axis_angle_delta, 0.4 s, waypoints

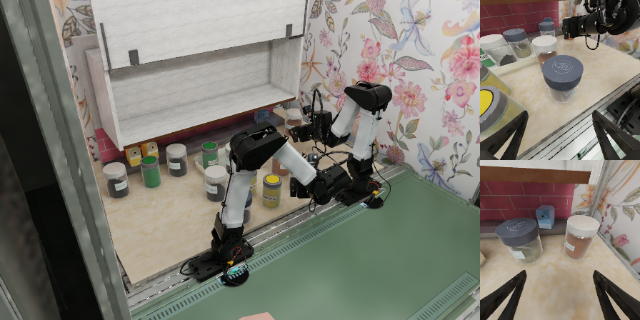R 375 -330 96, 95 -15 -29, -14 -99 3, 92. L 58 -80 98, 79 -45 -42, -50 -87 -1, 92. Camera -668 694 866, 69 -47 -54, -56 -83 0

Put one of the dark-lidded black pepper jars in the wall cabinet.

right position: 0.0 0.0 0.0
left position: 8.6 -5.5 -4.4; rotation: -0.37 0.27 -0.89 1.2
